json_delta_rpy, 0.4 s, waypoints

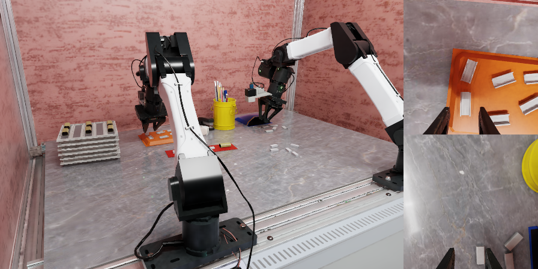R 472 -199 65, 9 32 -94, 99 -16 4, 36. L 584 217 50, 48 1 -88, 4 -100 1, 35. Camera -370 485 360, 85 -42 -32, -44 -90 0

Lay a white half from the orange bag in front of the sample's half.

{"right": {"position": {"x": 1.0, "y": -49.9, "z": 1.6}, "rotation": {"roll": -3.2, "pitch": 2.4, "yaw": 1.3}, "grip": 0.39}, "left": {"position": {"x": 4.7, "y": -0.1, "z": -15.6}, "rotation": {"roll": 0.9, "pitch": -1.6, "yaw": 0.0}}}
